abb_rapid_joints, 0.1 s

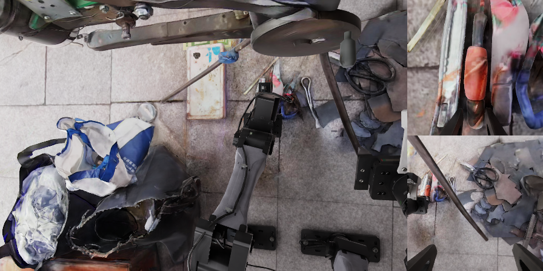R joints -12 76 99 -84 -7 -11, 276 -173 309, 49 2 -87, 1 -100 -2, 92. L joints -13 102 60 -30 -4 -9, 362 66 18, 30 1 -95, -6 -100 -2, 27. Camera 300 -1 855, 1 30 -96, 0 -96 -30
T_ROB_R: MoveAbsJ [-12.3,75.6,98.7,-83.8,-6.5,-11.2], vmax, fine, tool0;
T_ROB_R: g_MoveTo 91.7;
T_ROB_L: MoveAbsJ [-13.2,102.2,59.6,-29.6,-3.6,-9.5], vmax, fine, tool0;
T_ROB_L: g_MoveTo 27.4;

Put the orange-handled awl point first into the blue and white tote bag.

T_ROB_R: g_MoveTo 92.0;
T_ROB_L: MoveAbsJ [-13.3,102.4,59.9,-29.7,-3.7,-10.0], vmax, fine, tool0;
T_ROB_L: g_MoveTo 0.0;
